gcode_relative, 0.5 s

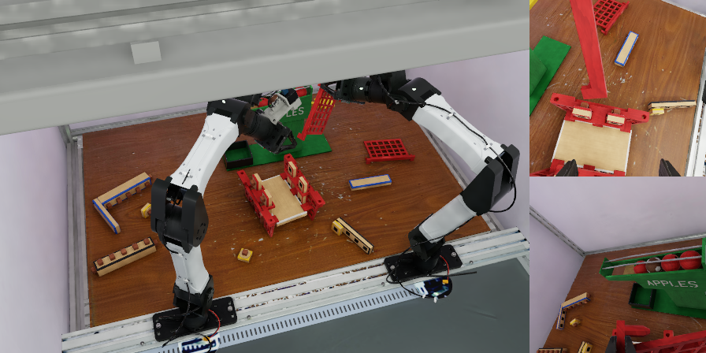R 336 -116 384, 77 51 -38, 26 -80 -54, 6. L 258 10 304, 17 -70 -69, -93 -36 13, 52. Camera -598 311 1164, 65 -19 -74, -27 -96 1

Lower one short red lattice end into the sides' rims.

T1 G91 G1 X-0.3 Y-0.2 Z-0.5 A-0.1 B0.0 C0.3 S0.0
T2 G91 G1 X27.6 Y-13.7 Z29.7 A-2.2 B-1.9 C2.9 S52.7
